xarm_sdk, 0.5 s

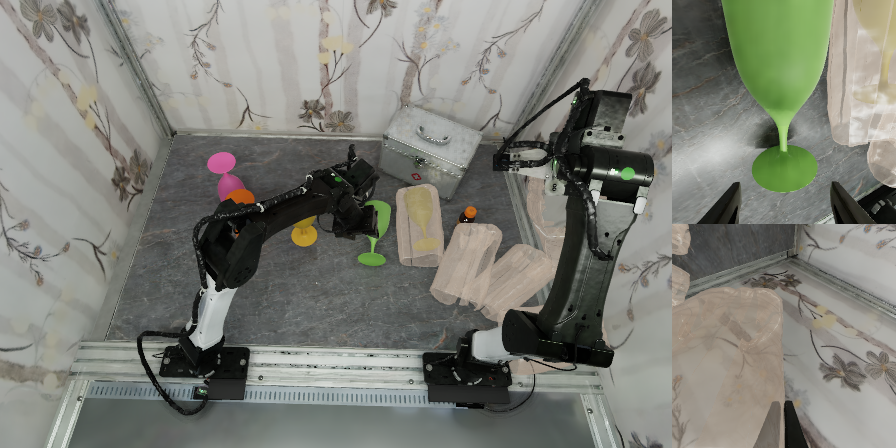R 275 -400 435, 62 -43 -65, 74 4 67, 4. L 304 -66 106, 1 -41 -91, -12 -90 41, 61. Camera -190 9 951, 53 0 -85, 2 -100 1
right.set_servo_cartesian([275.3, -400.0, 434.8, 134.2, 20.0, 73.8])
right.set_gripper_position(39)
left.set_servo_cartesian([303.7, -65.6, 106.5, 155.7, -3.4, -5.7])
left.set_gripper_position(550)

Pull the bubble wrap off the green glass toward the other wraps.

right.set_servo_cartesian([269.8, -396.5, 387.6, 135.8, 19.4, 74.3])
right.set_gripper_position(0)
left.set_gripper_position(539)
